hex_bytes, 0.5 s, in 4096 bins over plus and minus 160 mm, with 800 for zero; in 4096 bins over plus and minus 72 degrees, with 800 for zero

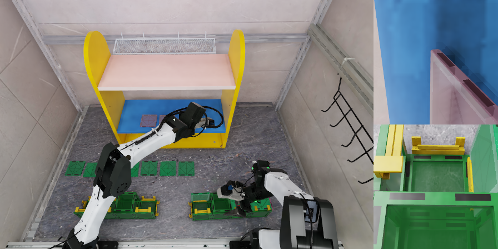R 141 811 281, -74 67 -4, -6 0 100, 81. L -4 703 620, 0 59 81, 0 81 -59, 51. Camera 888, -1 77 64, 100 1 0

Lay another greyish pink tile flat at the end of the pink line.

8008008008008008004658067F47D8800800800557
